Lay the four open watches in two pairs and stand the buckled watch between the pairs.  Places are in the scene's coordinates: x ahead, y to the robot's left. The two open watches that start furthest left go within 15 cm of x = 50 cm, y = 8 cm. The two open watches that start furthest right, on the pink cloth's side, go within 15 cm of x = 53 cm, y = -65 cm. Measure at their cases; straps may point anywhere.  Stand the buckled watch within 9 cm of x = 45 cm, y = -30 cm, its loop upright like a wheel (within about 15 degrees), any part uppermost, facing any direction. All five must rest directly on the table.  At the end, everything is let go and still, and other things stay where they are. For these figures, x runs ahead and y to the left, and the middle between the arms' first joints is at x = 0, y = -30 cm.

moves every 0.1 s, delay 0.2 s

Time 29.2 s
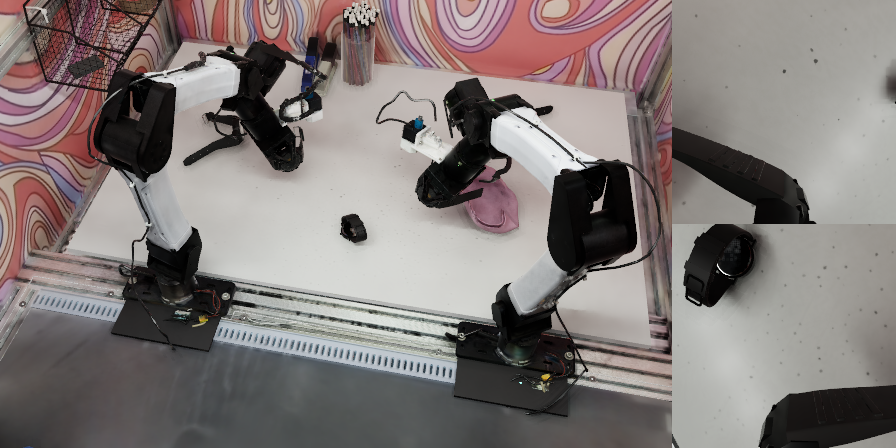C549 R541731461461591515563515576016 L479738493541591505545484412016

R532502521499507501490 L490504536500489500490
R532502520499507502490 L490505537499488500490
R531502521499507502490 L490504538499488500490
R531502521499507503490 L489505538499488500490
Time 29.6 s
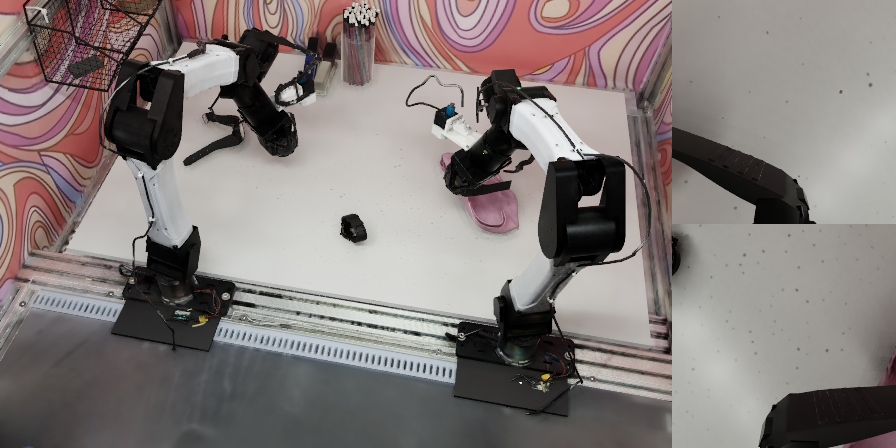C549 R556730470465591521575514565016 L476738505541591510555484418016

R531502522499507503490 L489505537500488500490
R531502522500508503490 L489505537500488500490
R531502522500508502490 L489506537499488500490
R531502522500508502490 L488506538499488500490
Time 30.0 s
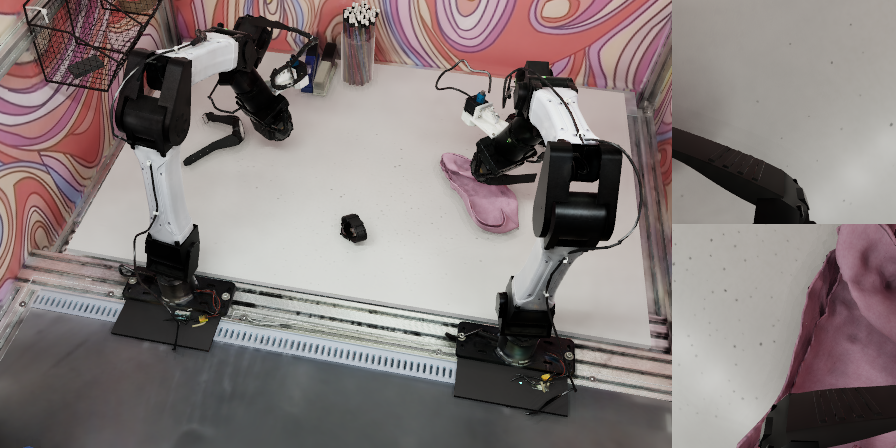C549 R568730478468591525582514555016 L473738516539591514564484425016

R532502524500508502490 L488506538499488500490
R533503525500509502490 L487507536499488500490
R533504525500509503490 L487507536499488500490
R532506524500509503490 L487507535498488500490
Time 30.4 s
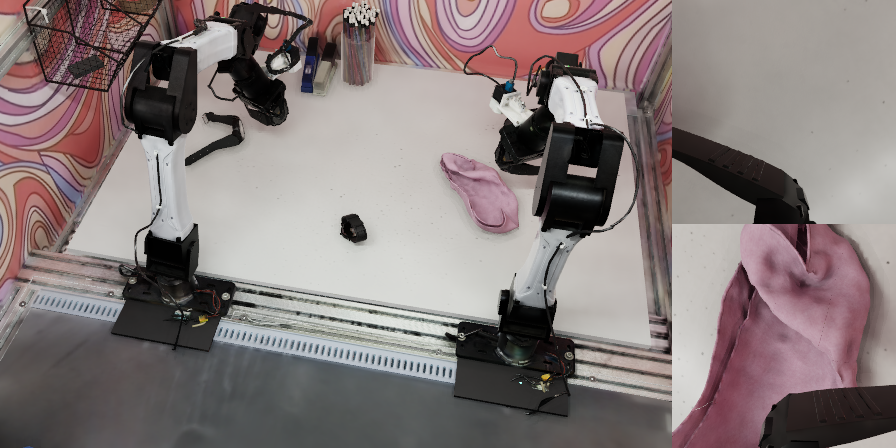C549 R579730484471591528588514546016 L471738527538591519571484432016

R533507525500510503490 L486508535498487501490
R532510525500510502490 L486509534497487501490
R533512526501511502490 L486510533497487501490
R533514526501511502490 L485511533497487501490
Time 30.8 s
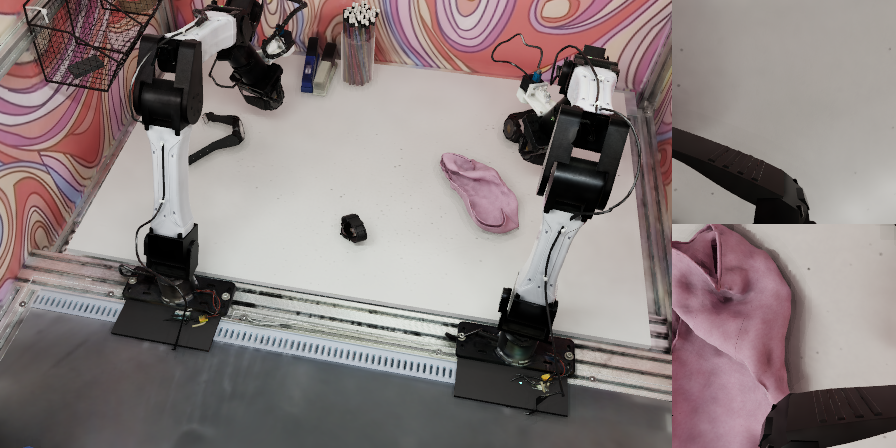C549 R592731493475591532593514534016 L468737540536590525579485441016

R535515526500512502490 L485512533496487501490
R536516527500513502490 L485518531496487500490
R536517526500513502490 L485524529496487500490
R534523525502512500490 L486533522497489501490
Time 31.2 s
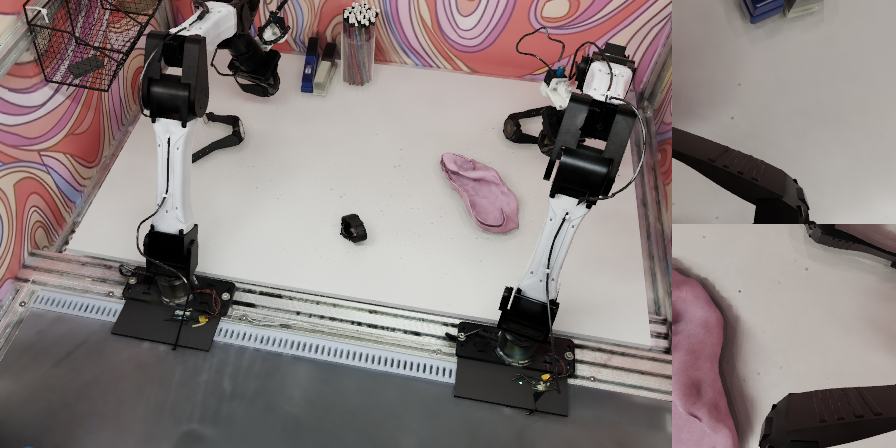C549 R602734500477591535596515524016 L466737550533590529585485449016

R532527525504512498490 L489536521500490501490
R526526522504510498490 L491532518502493500490
R519534515502508499490 L492535512501495500490
R513543506499506500490 L491542506499496501490
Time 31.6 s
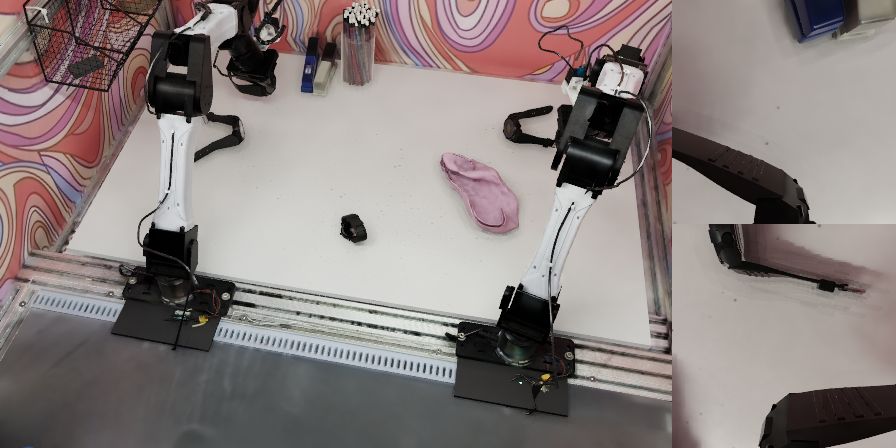C549 R613739508483590540598514511016 L463743558530590531590485459016

R508542501498505501490 L491541502497497502490
R504543496496503501490 L490541500496497502490
R503539495497503501490 L490536500497497502490
R502535495497502501490 L490533499497497501490
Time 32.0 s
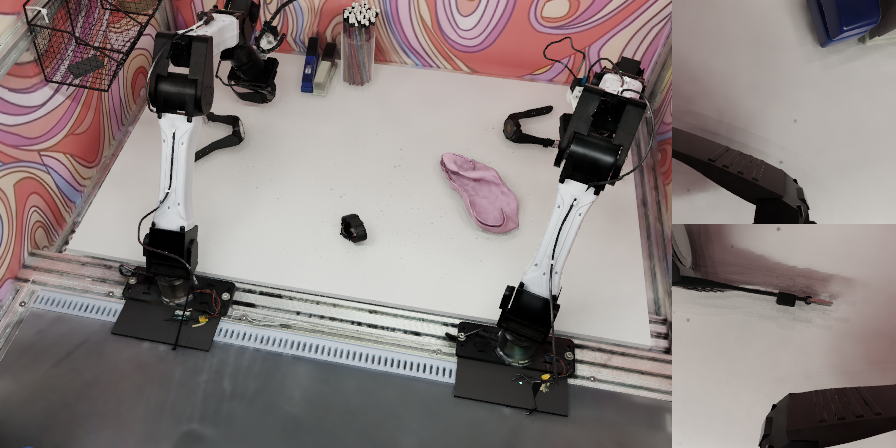C549 R617748511485590541599514505016 L462750559529590532591485461016

R501533493497502501490 L491531498497498501490
R500530493497501501490 L492530497497498501490
R500525494497501501490 L492526497497498501490
R498515497498500501540 L496518497498499500540
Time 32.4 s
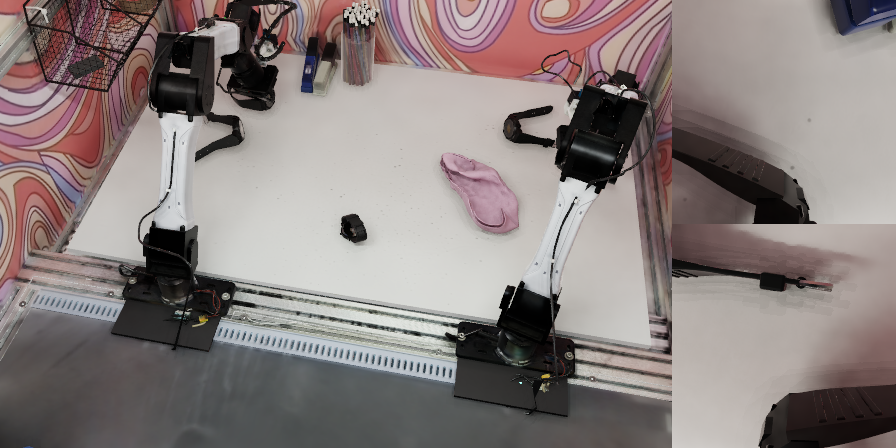C549 R617755510485591540599514504016 L461755559528591531591485462016

R496508500499499502540 L500510498499500500540
R496504499499499502530 L500508498498500500531
R496501498 L499505497
R497501498 L498505497
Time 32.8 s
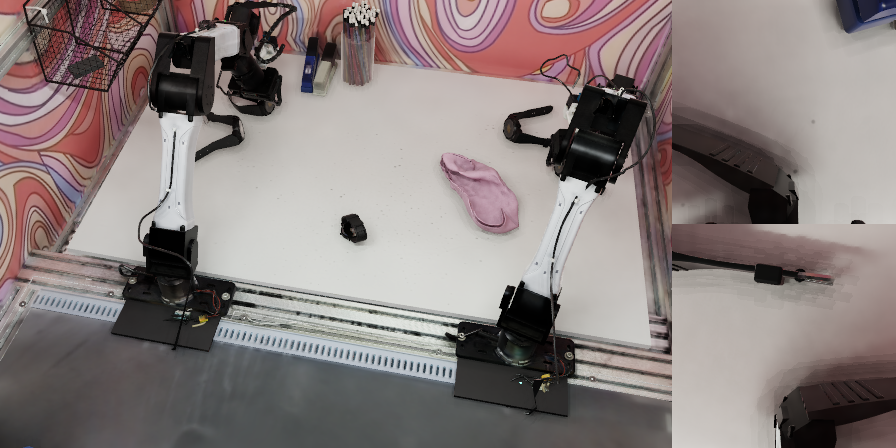C549 R617756510485591540599514504054 L461756559528591532591485462054

R497502498 L498505497
R497503498 L498506497
R497503498 L498507498
R497503498 L498506498
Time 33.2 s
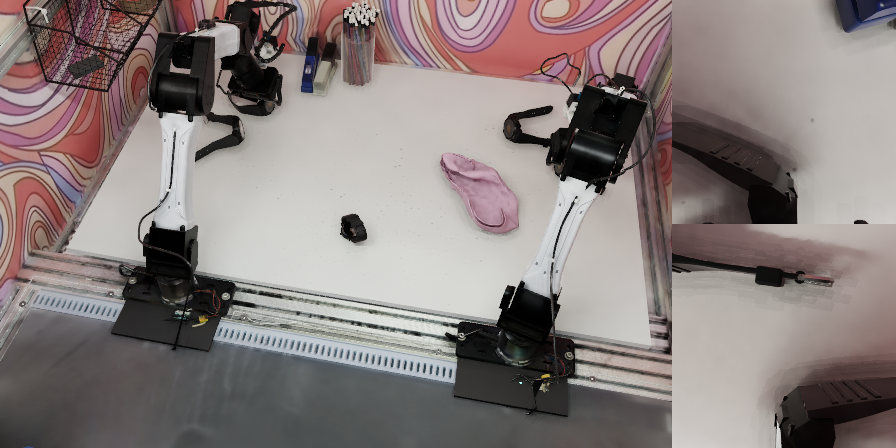C549 R617756510485591540599515504054 L461756559528591531591485462056

R497503498 L498507498
R497503499 L499506498
R498503499 L499506498
R498503499 L500506498
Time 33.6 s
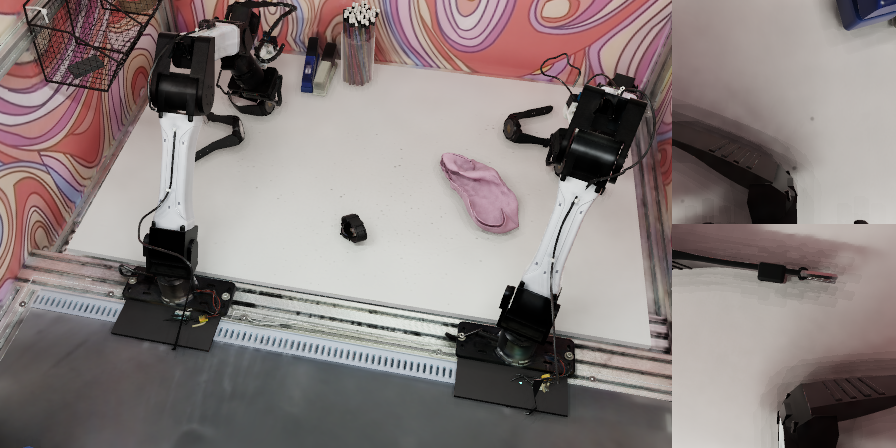C549 R617756509485591539599515504054 L461756559528591531591485462056

R499503499 L500506498
R499503499 L500506498
R500503499 L500505498
R500503499 L500505498
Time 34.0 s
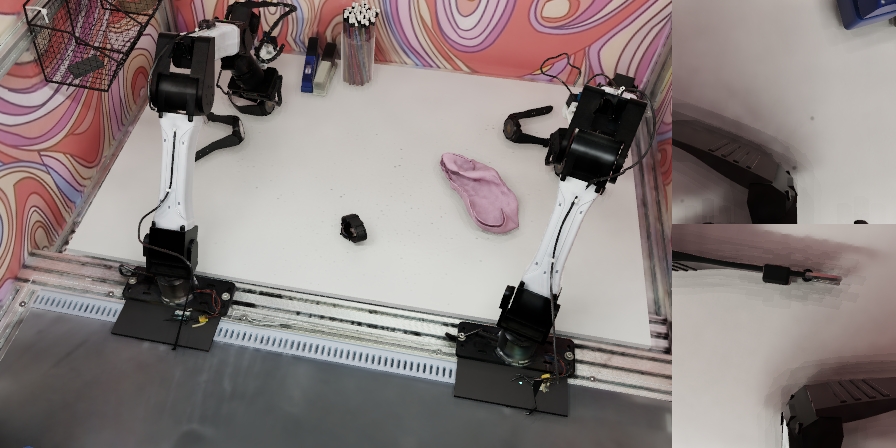C549 R616756509484590539599516504054 L461756559528591531591485462056

R500503499 L500503499
R499503499 L500502499
R499502499
hold
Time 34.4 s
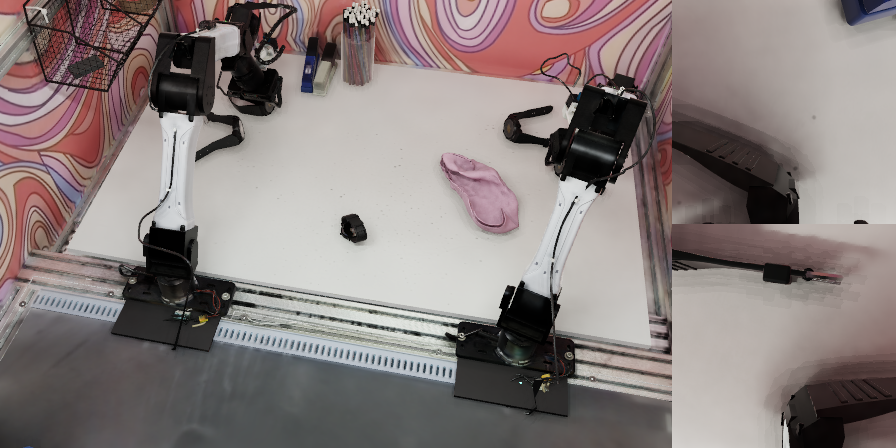C549 R616756509484591539599516504054 L461757559528591530591485462056

hold
R503485499500500500509 L497487500
R505469499500500500509 L495473501
R503452499500499499505 L493458503
R501441499502497498500 L492445507
R487448490501496497500 L491450504
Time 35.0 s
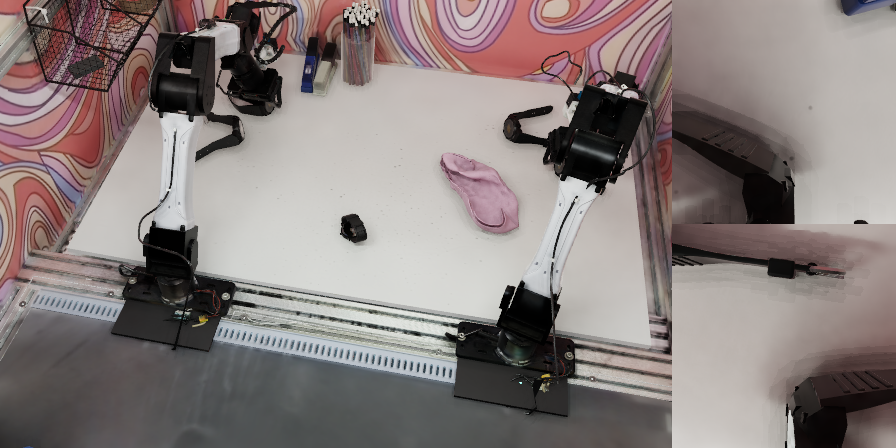C549 R616755509483591537598517504063 L461756558528592528591484463056

R475455483501495497500 L492460499
R465467479501495497500 L494476495
R459479478501495497500 L496485495
R459489478500496496500 L497489497
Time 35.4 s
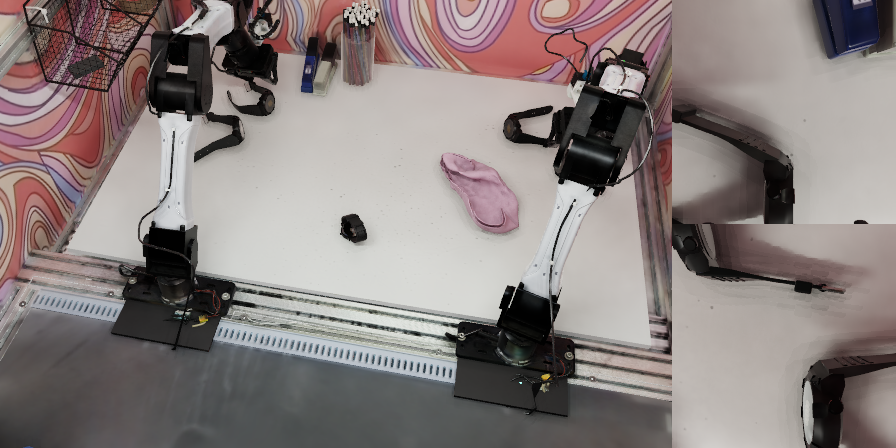C549 R615742509483591538598516505063 L460743561528591531592484464056

R463492480501497496500 L498489500
R466490484503498495500 L498488502503502500500
R467488486504498494500 L498489503503501500500
R467488487505499494500 L498490503503501500500
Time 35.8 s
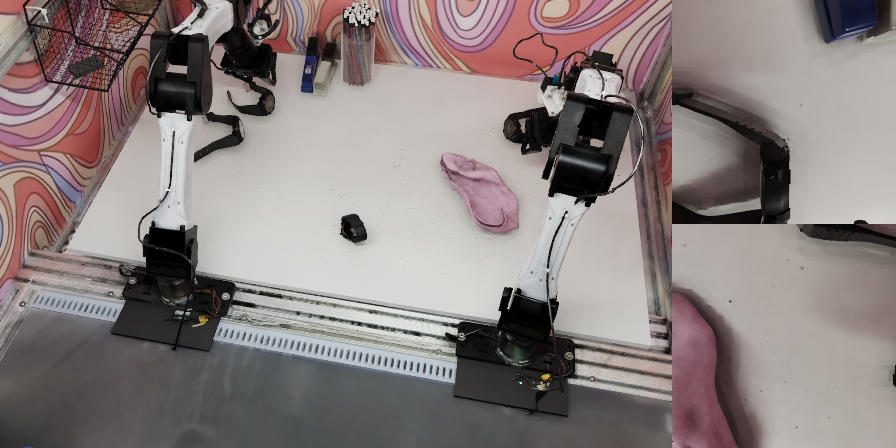C549 R598740500479592534598517514063 L459742559528592528592483464056

R467488487505499494500 L499492502
R468489486504499494500 L500493501
R469490487504500495500 L501494501
R468491487504500495500 L500495501
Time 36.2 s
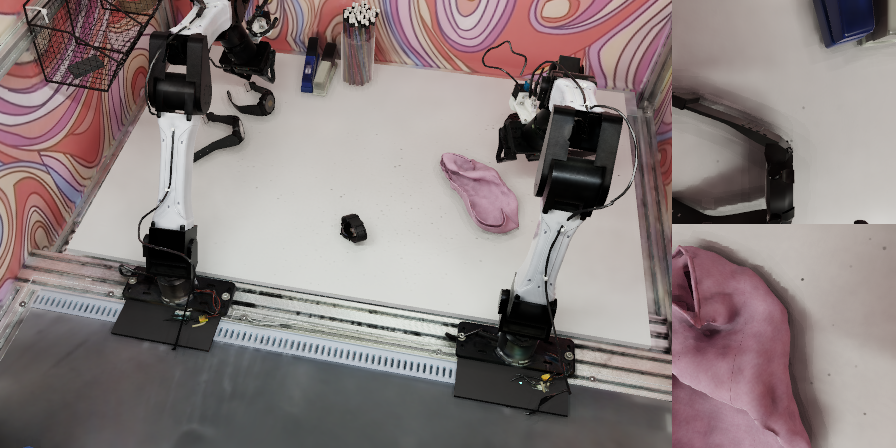C549 R585739495480592534597514519063 L459740560528592529591484463056

R468491486505500495500 L500495501
R468491487505500495500 L500495500
R469491487505500495500 L500496500
R469491488505501496500 L500496500
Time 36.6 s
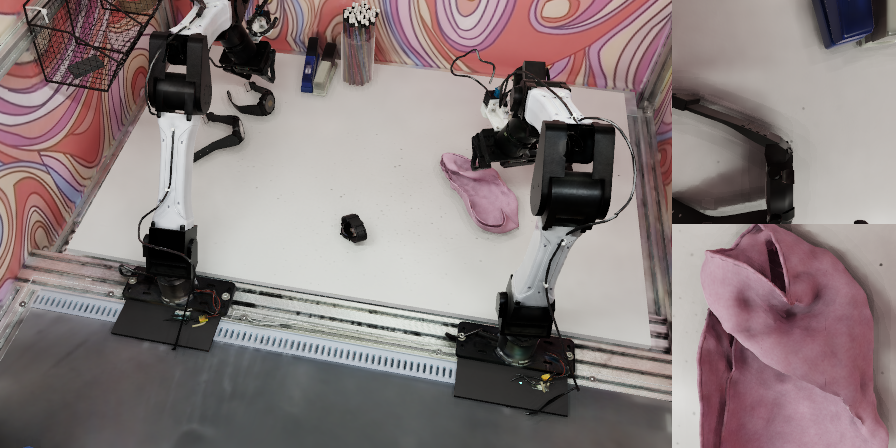C549 R572738489480592533596512525063 L459740560528592529591484462056

R469492487505501496500 L500497500
R469492487505501496500
R469492488505501496500
R469492489506502496500
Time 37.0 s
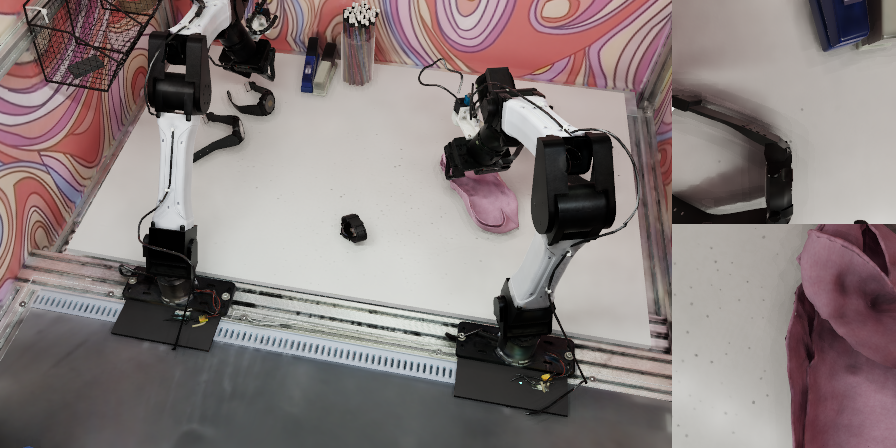C549 R559738483480593532595510530063 L459739560528591530591484462056

R470492489506502497500
R470492488506502497500
R470491489506502497500
R469492490506502497500
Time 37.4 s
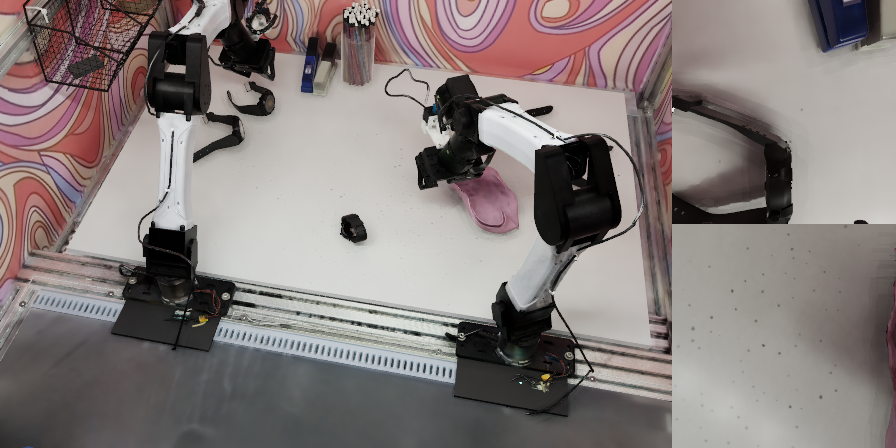C549 R546738477480593531593508535063 L459739560528591530591484462056

R469491490506502498500
R469491491506503498500
R467491493507503498500 L500502499
R466491494507503498500 L500502499
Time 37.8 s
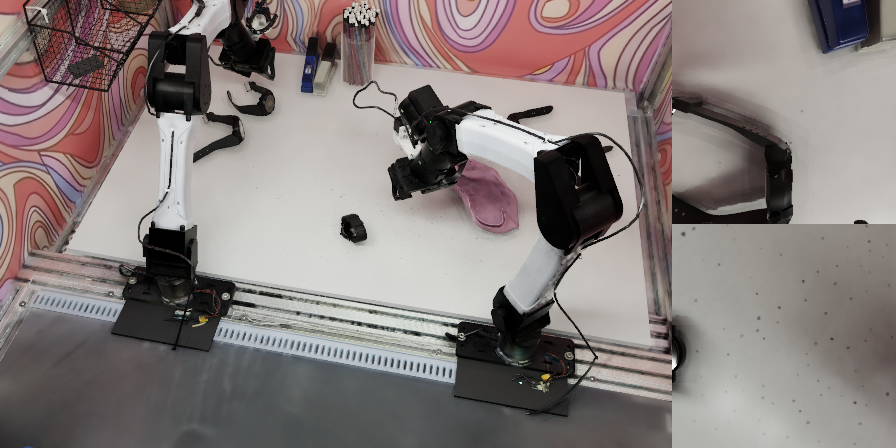C549 R533738471481593530591506540063 L459739560528591530591484462056

R468490496507503498500 L500502499
R478489501507504499500 L500502499
R483489503506504499500
R486489503506504499500
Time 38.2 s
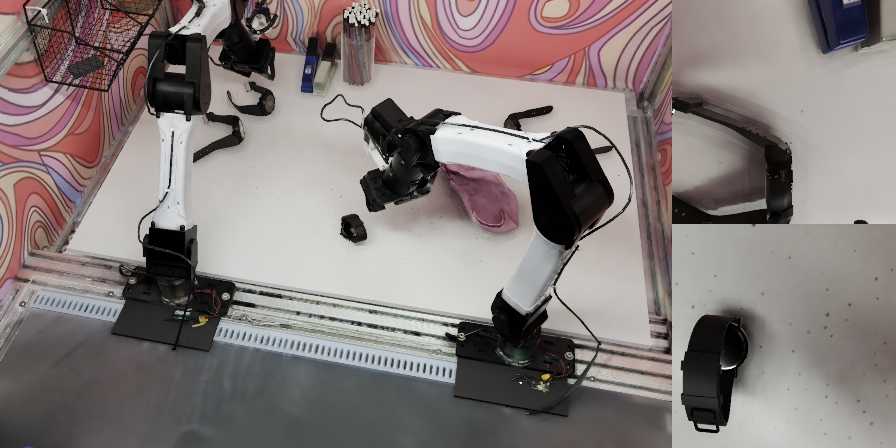C549 R521738465481593530590504544063 L459739560528591530591484462056

R485490502506503499500
R486490502506502499500
R490491503506502499500
R495490506506503500500
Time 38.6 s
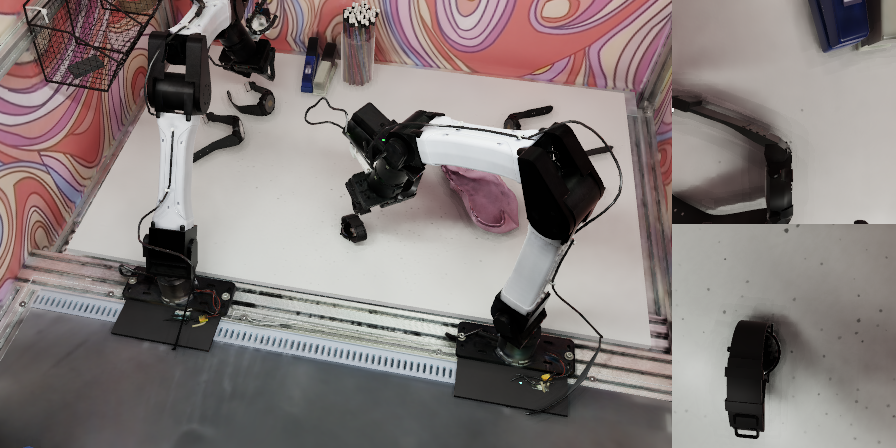C549 R516738463482593531590503544063 L459739560528591530591484462056

R495490506505503500500
R494490506505503500500
R492490505506502500500
R492491504506501499500
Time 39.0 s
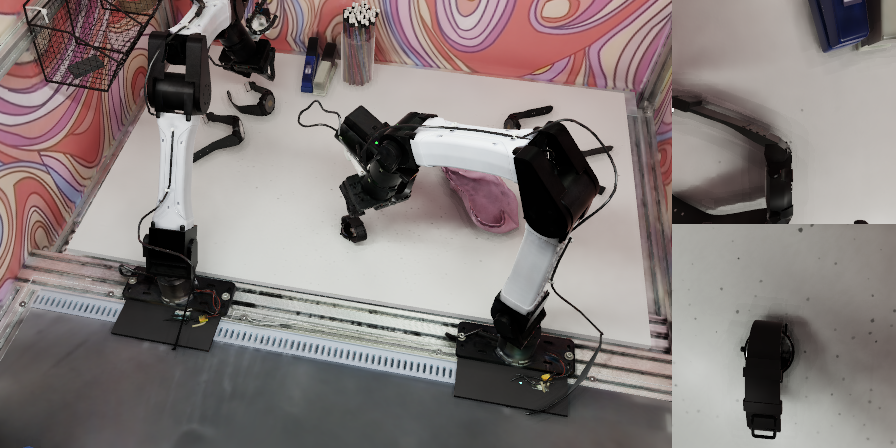C549 R514738462482593531590502544063 L459739560528591530591484462056

R493491504506502499500
R495490507506502500500
R498490507505503500500
R500490508505503500500
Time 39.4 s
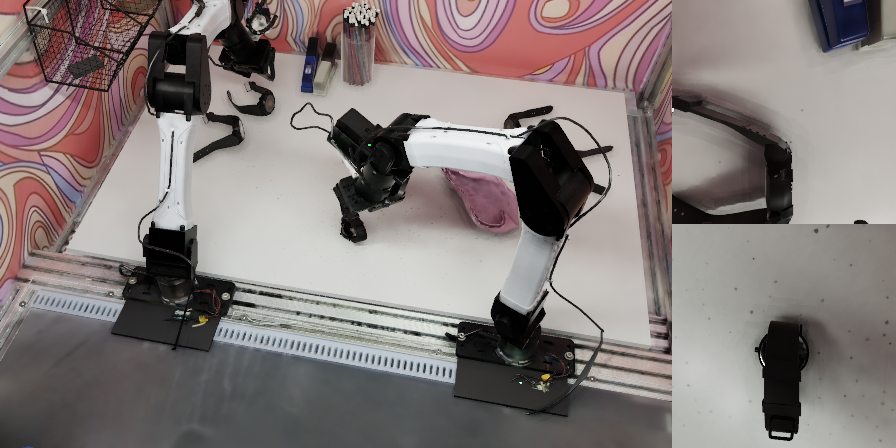C549 R511738461483593531589502545063 L459739560528591530591484462056

R500490508505503500500
R500490508506502500500
R500491508506502500500
R500491507505502500500
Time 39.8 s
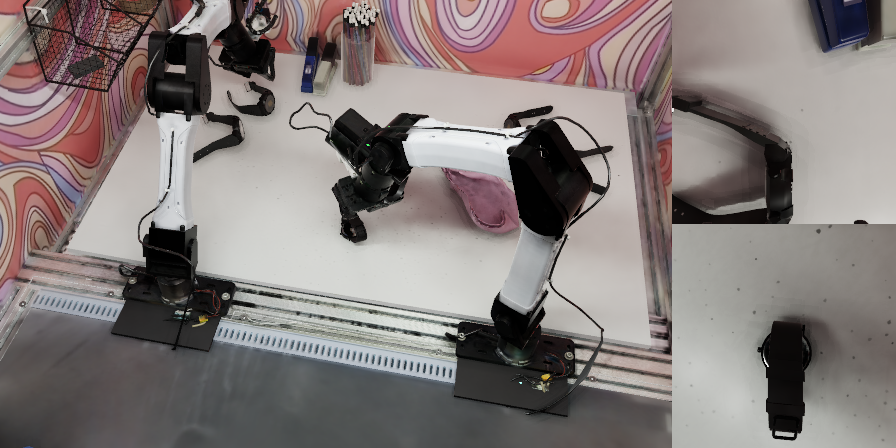C549 R511738461483593531590501545063 L459739560528591530591484462056

R499493505504501501500
R499494503
R499497501
R499497500
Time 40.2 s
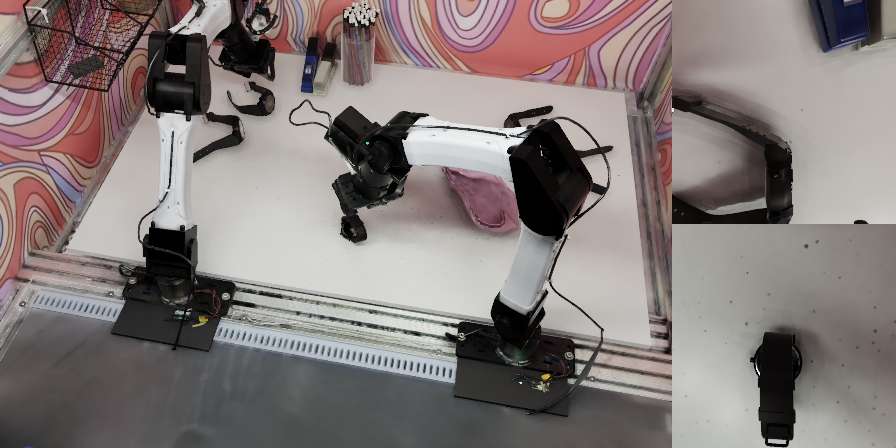C549 R511737463484592535590499543063 L459739560528591530591484462056

R499497500
R499498500
hold
hold
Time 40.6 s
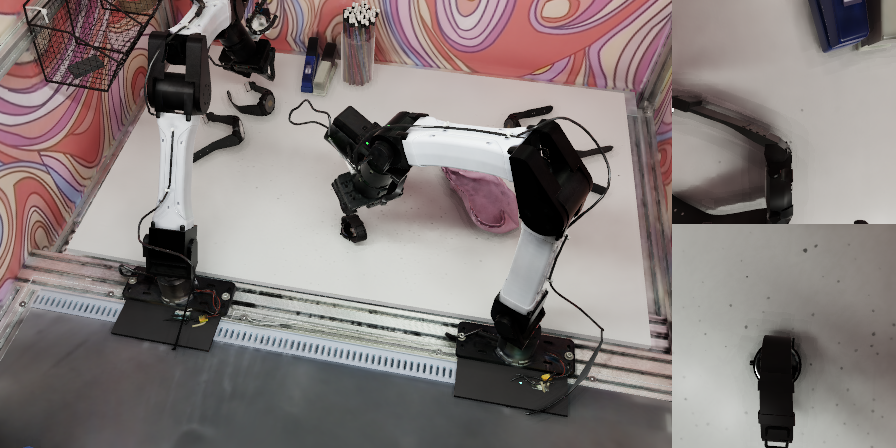C549 R511736463484592536590499543063 L459739560528591530591484462056

hold
hold
hold
hold
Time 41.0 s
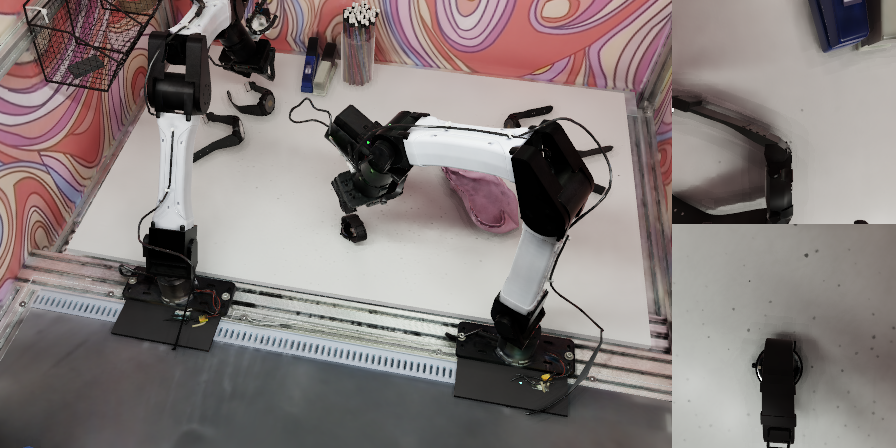C549 R510735464483592537590499543063 L459739560528591530591484462056

R493512506500498502500
R485522512501496505500
R485536515500495504500
R487548516498495501500
R491540512498496500500
R494538510498497500500
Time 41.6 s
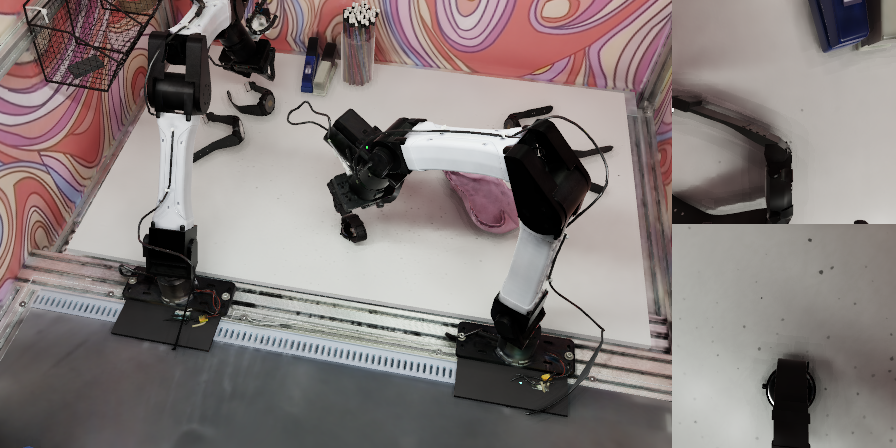C549 R507740466479590538589502545063 L459739560528591530591484462056

R496537509497498500500
R498537508496498498500
R501535505496498497500
R499521501498498497495
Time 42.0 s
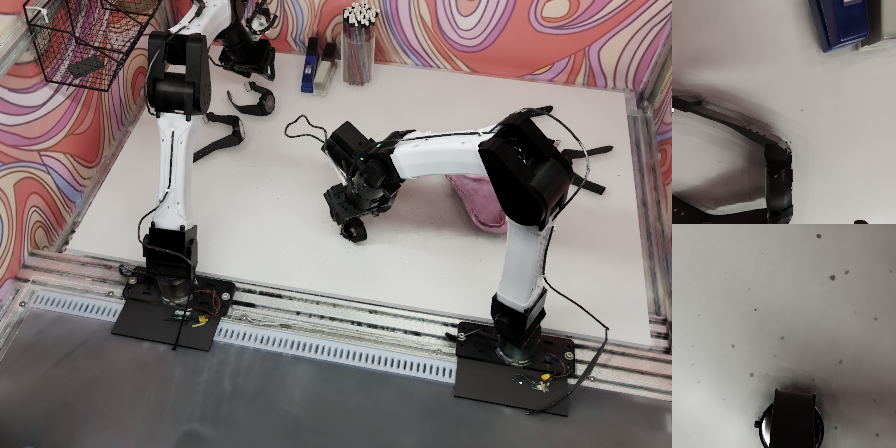C549 R506750470479591537589502546063 L459739560528591530591484462056

R497509499499497497495
R498507499499498497494
R499507500499498497494
R499507500499498497494
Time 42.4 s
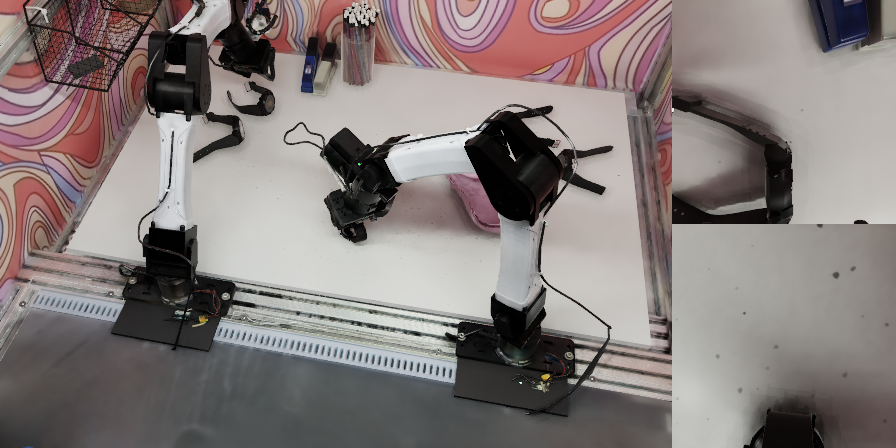C549 R506754470480591536589502546058 L459739560528591530591484462056

R500507500499498497494
R500507500499498497494
R500507500499499497494
R500506500499499497494
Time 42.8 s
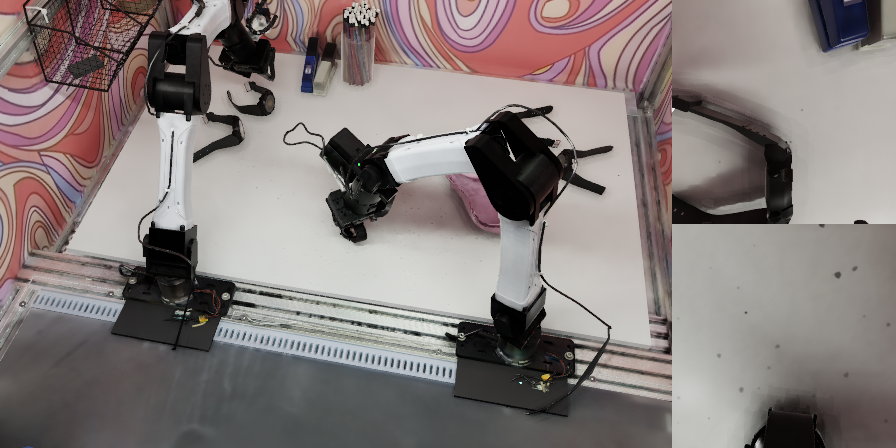C549 R506754470480591536589502546051 L459739560528591530591484462056

R500504500499499498494
R500501500500500499494
R501500500500500500494
R501500500500500500494
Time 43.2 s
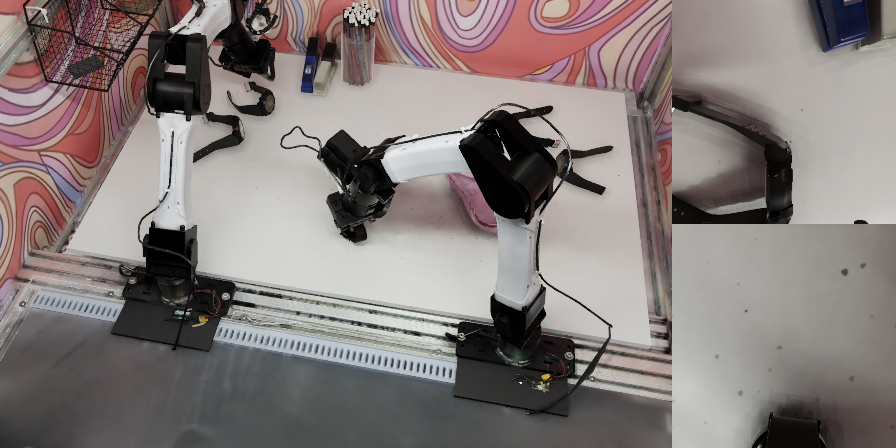C549 R505756470481592535588500548041 L459739560528591530591484462056

R501500500500500500494
R501500500500500500494
R501500500500500500494
R501500500500500500494
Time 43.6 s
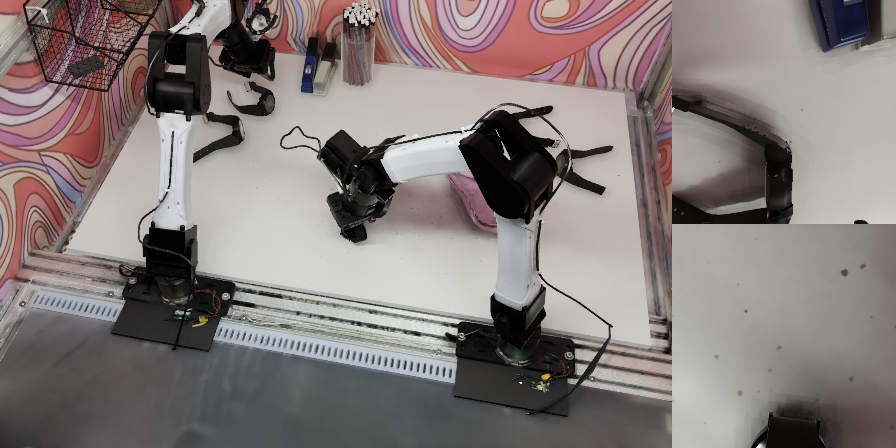C549 R505756470481592535588500548034 L459739560528591530591484462056

R501500500500500500494
R501500500500500500494
R501500500500501500494
R501500500500501500494
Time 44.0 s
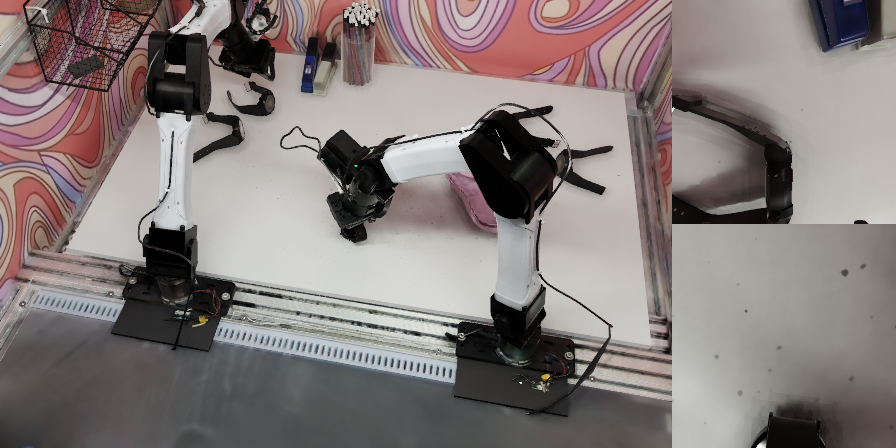C549 R505756470481592535588500548025 L459739560528591530591484462056

R500501500500500500494
R500501500500500500494
R500500499500500500495
R500500499500500500495
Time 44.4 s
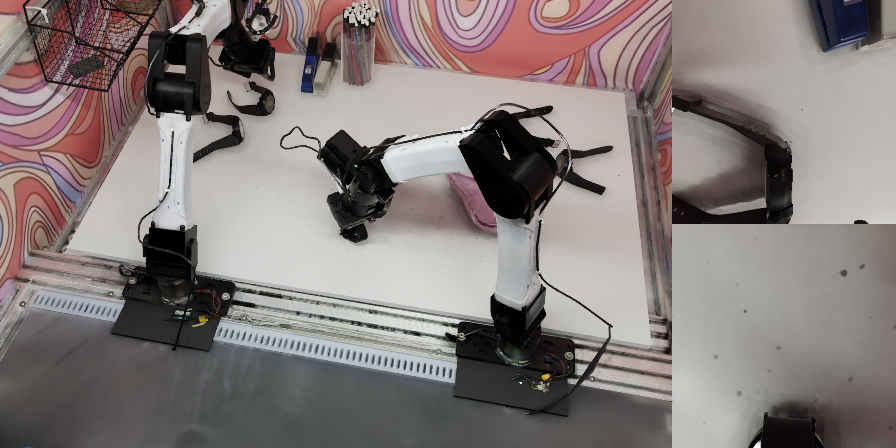C549 R505756470481592535588500548019 L459739560528591530591484462056

R505495495498500498507
R510489491496500495500
R510474492496500496500
R506458495497500497500
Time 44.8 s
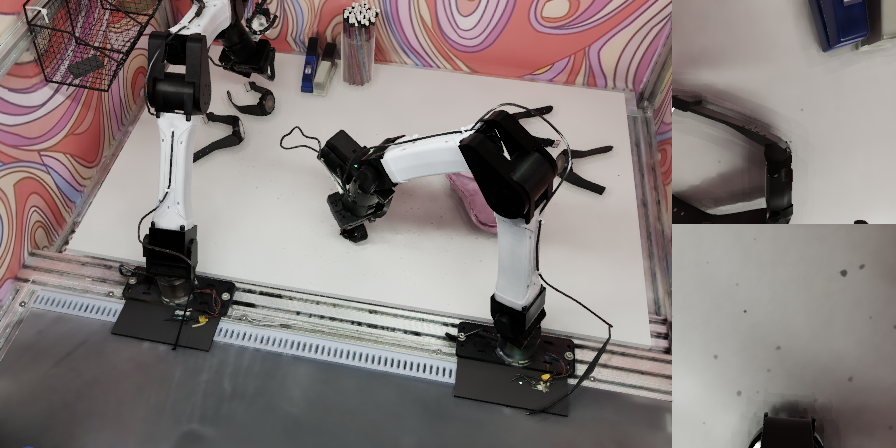C549 R506756470482592534588499548019 L459739560528591530591484462056

R497445502502500502500
R491439507504500506500
R495458504503500504500
R500476500
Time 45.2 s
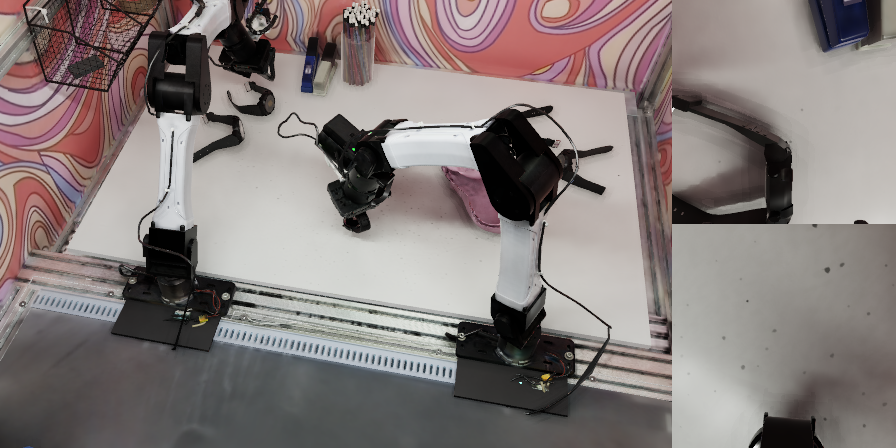C549 R506746470484593533588498548019 L459739560528591530591484462056

R503491497
R503493498
R501492500
R499492501
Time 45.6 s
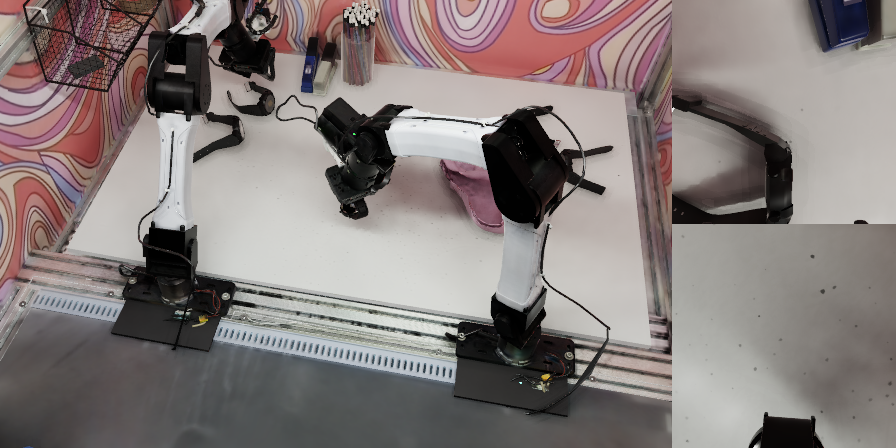C549 R505740470483593534588499548019 L459739560528591530591484462056

R498491501502500502500
R498492501502500503500
R498493502
R498495501
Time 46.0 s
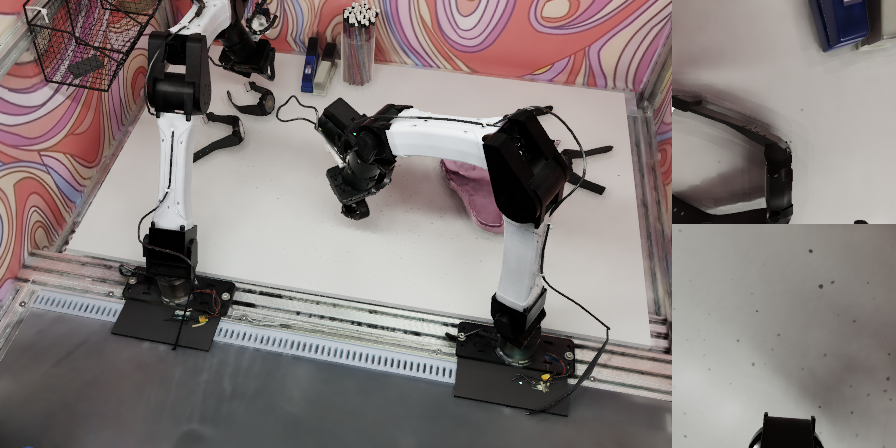C549 R506739470483593533588499548019 L459739560528591530591484462056

R498499501
R498501501
R498500501
R499501501
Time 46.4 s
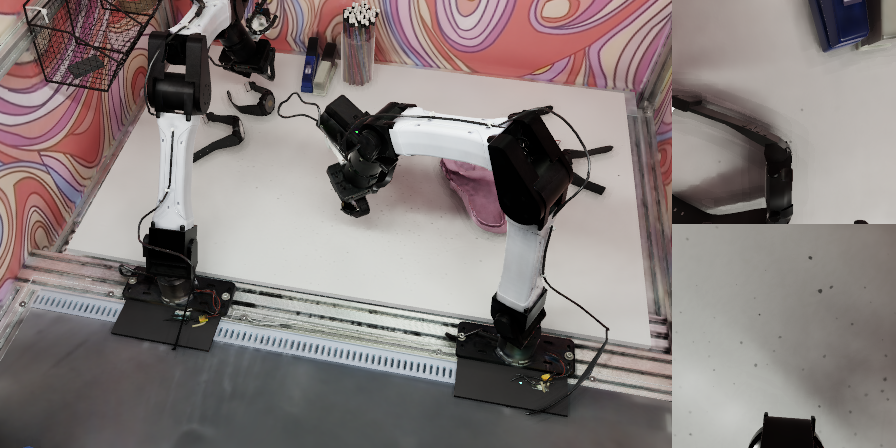C549 R506737470482592534588500548019 L459739560528591530591484462056

hold
hold
hold
R500502499
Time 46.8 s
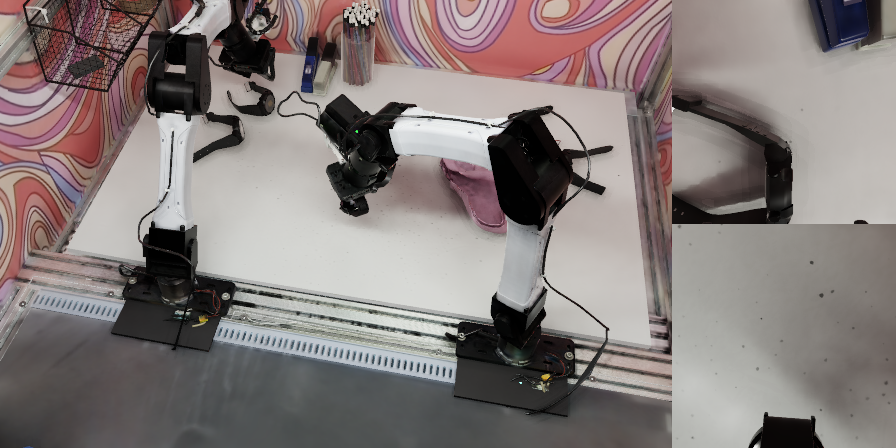C549 R505737471481592535588500548019 L459739560528591530591484462056

R501502499
R504502511
R508501523
R511501535
R511502542
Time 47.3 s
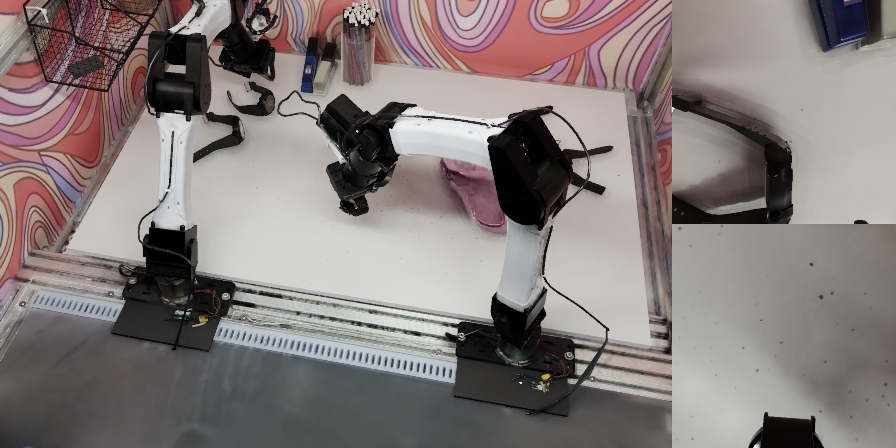C549 R506737472481592535588500548019 L459739560528591530591484462056

R509506541498498498500
R508507539498496498500
R509507538497496498500
R511507537497496498500
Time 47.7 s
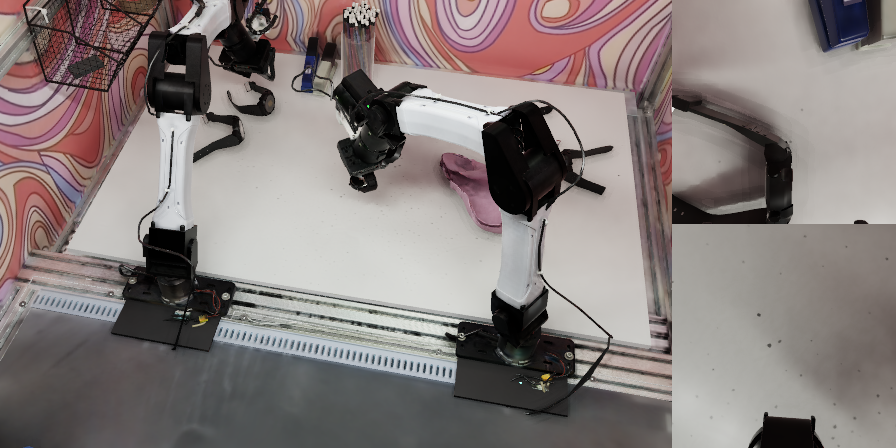C549 R510735486481591538589500545019 L459739560528591530591484462056

R511508537497496498500
R511509536496496498500
R511510536496496498500
R511510536496496499500
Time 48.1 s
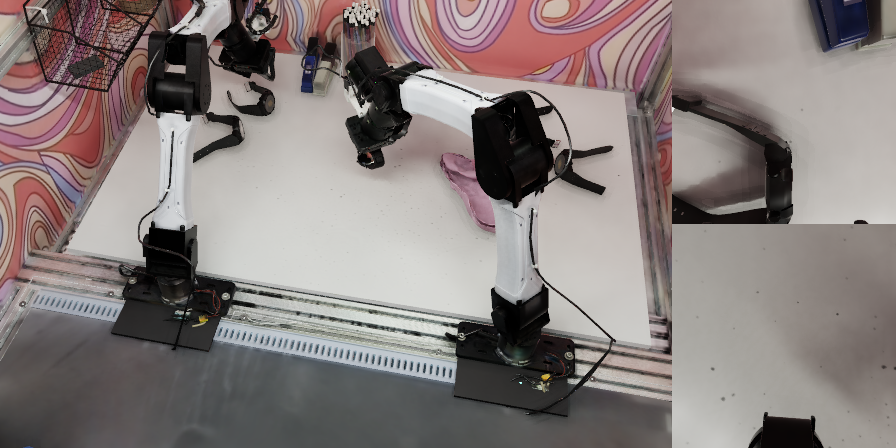C549 R514734501482590539590499544019 L459739560528591530591484462056

R512511535495496499500
R512512535495496499500
R508519534497496499500
R505527532498496500500
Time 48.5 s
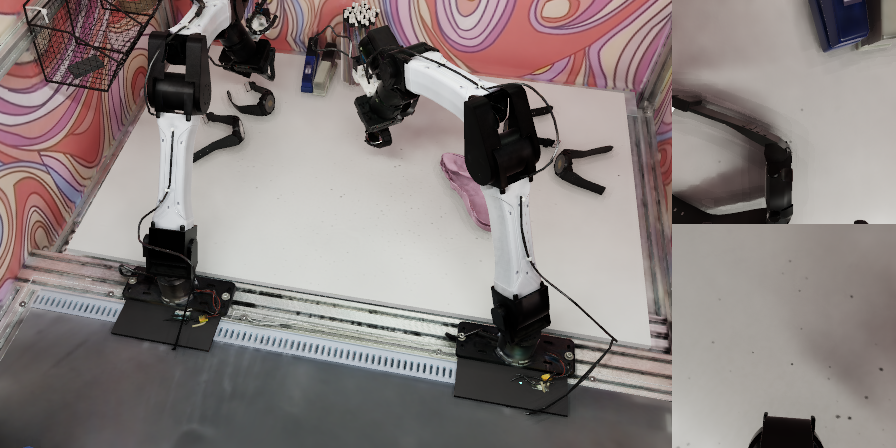C549 R519734515482590540589499545019 L459739560528591530591484462056

R502529522498496500500
R500537514497497501500
R500543508497498501500
R499538504497498501500
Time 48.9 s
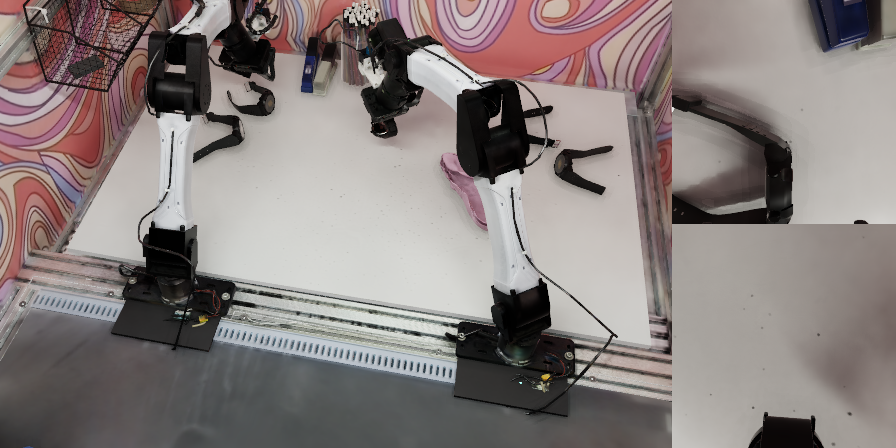C549 R522738524482590539589498545019 L459739560528591530591484462056

R500545499495498500500
R501545496494498500500
R501542495494498500500
R502539494494499499500
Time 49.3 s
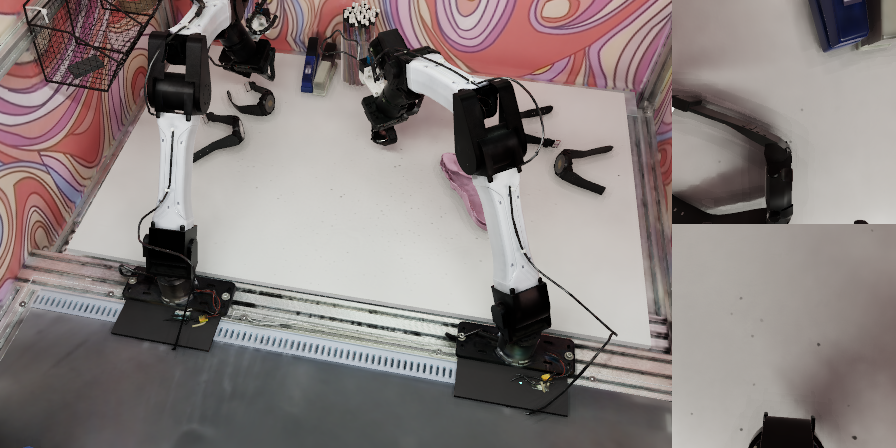C549 R522746526481590539589499546019 L459739560528591530591484462056

R502534494495499499500
R501529494495499500500
R499518495496499499500
R497509496498498499500
